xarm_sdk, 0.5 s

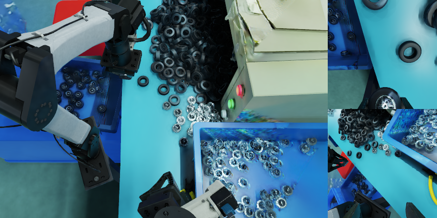R 177 27 241, 39 63 -67, 24 -77 -59, 53. L 178 396 92, 0 4 -100, 84 -53 -2, 36. Camera 142 -8 744, 14 36 -92, 93 -37 0
right.set_servo_cartesian([177.4, 26.9, 241.1, -138.7, -26.7, -4.5])
right.set_gripper_position(488)
left.set_servo_cartesian([177.9, 396.3, 92.4, -179.0, -1.9, 57.6])
left.set_gripper_position(328)

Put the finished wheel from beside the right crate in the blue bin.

right.set_servo_cartesian([163.3, 62.5, 226.4, -127.7, -20.0, -11.6])
right.set_gripper_position(480)
left.set_servo_cartesian([139.6, 454.2, 92.8, -180.3, -1.5, 64.7])
left.set_gripper_position(221)
